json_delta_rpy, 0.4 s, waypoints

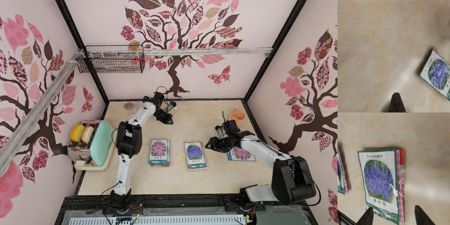R 273 -174 82, 21 50 -84, -1 -86 -51, 54. L 437 51 110, 2 -59 -81, -70 -59 41, 0. Camera -129 73 881, 65 -1 -76, -2 -100 -1

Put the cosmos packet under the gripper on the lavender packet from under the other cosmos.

{"right": {"position": {"x": -3.8, "y": -46.3, "z": 15.2}, "rotation": {"roll": -7.7, "pitch": -2.6, "yaw": -19.1}, "grip": 0.69}, "left": {"position": {"x": 0.2, "y": -0.2, "z": 0.0}, "rotation": {"roll": 0.1, "pitch": -0.3, "yaw": -0.4}}}
